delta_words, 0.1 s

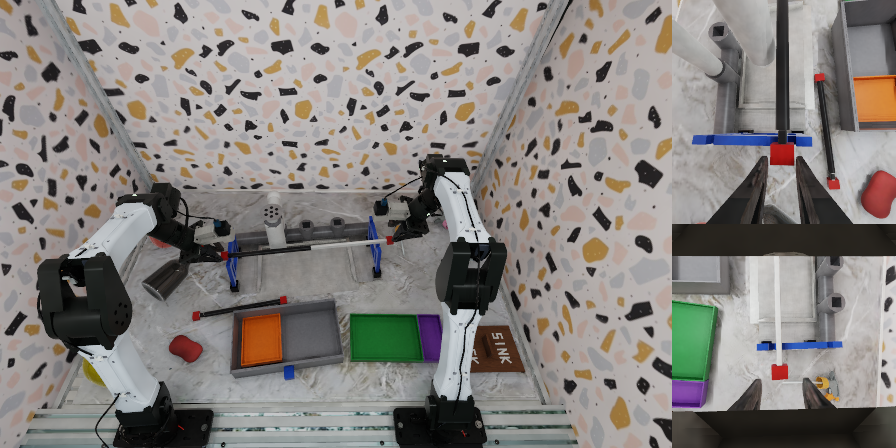R 168 696 560, -47 88 3, -12 -10 99, 45. L -299 724 500, 55 83 13, 12 7 -99, 28. Camera 873, 1 77 64, 100 -1 0

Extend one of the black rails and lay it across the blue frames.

R up 3 tipaway 1 open 1 L close 1
